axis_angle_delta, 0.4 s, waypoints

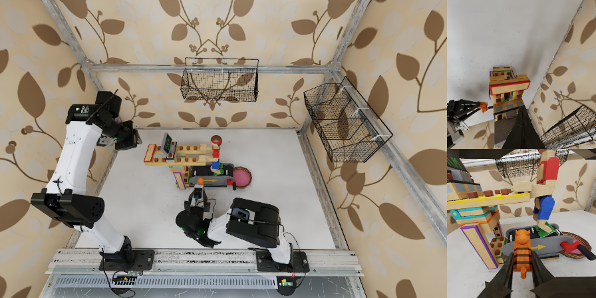R 252 30 141, 100 -3 -7, -3 -99 -11, 27. L 367 268 312, 38 -16 -91, 92 18 35, 0. Camera -112 -76 867, 63 1 -78, 1 -100 0

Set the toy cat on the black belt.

right position: 2.5 1.3 -1.1; rotation: -0.89 0.18 0.43 6.5; gripper: 0.2
left position: 0.1 -2.4 -3.7; rotation: -0.10 0.88 -0.46 6.4
